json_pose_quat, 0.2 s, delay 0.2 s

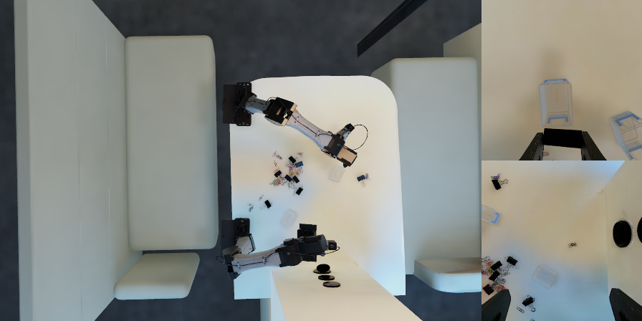R 269 -256 306, 47 -1 -88, 0 -100 2, 92. L 379 138 125, 22 18 -96, 71 -70 3, 34. Camera -43 46 2005, 2 0 -100, 100 1 2
{"right": {"position": [0.269, -0.256, 0.306], "rotation": [0.009, 0.970, 0.004, 0.243], "gripper": 0.092}, "left": {"position": [0.379, 0.138, 0.125], "rotation": [0.042, -0.912, -0.384, -0.138], "gripper": 0.034}}

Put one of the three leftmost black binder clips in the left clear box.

{"left": {"position": [0.383, 0.147, 0.111], "rotation": [0.067, -0.906, -0.393, -0.139], "gripper": 0.024}}
